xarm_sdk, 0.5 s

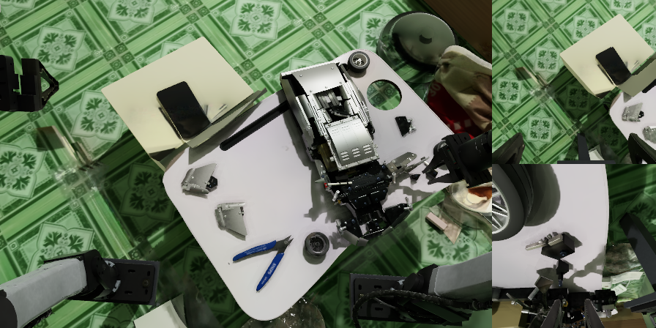R 242 -350 52, -17 37 -91, -94 -35 3, 22. L 274 345 310, 45 -1 -89, 0 -100 1, 93. Camera 52 0 746, 27 4 -96, 6 -100 -2
right.set_servo_cartesian([242.3, -349.6, 52.4, 177.9, 24.0, -70.2])
right.set_gripper_position(198)
left.set_servo_cartesian([273.9, 344.6, 310.2, 179.2, -27.0, 0.3])
left.set_gripper_position(850)

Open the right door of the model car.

right.set_servo_cartesian([275.9, -335.4, 59.4, 180.0, 21.9, -69.5])
right.set_gripper_position(90)
